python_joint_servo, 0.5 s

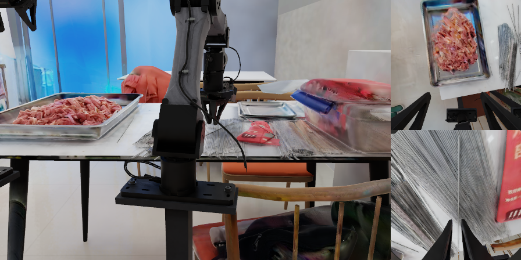R joints -2 119 93 -63 1 24, 397 -241 43, 0 0 -100, -44 -90 0, 18. L joints 12 77 100 -85 7 11, 278 268 305, 47 -2 -88, -2 -100 1, 92. Camera -524 -353 262, 95 17 -26, 18 -98 0
right.servo_j([-0.032, 2.082, 1.630, -1.104, 0.015, 0.423])
right.gripper.move(0.018)
left.servo_j([0.203, 1.345, 1.743, -1.476, 0.129, 0.196])
left.gripper.move(0.092)

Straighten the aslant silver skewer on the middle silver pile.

right.servo_j([-0.032, 2.081, 1.632, -1.127, 0.012, 0.426])
right.gripper.move(0.017)
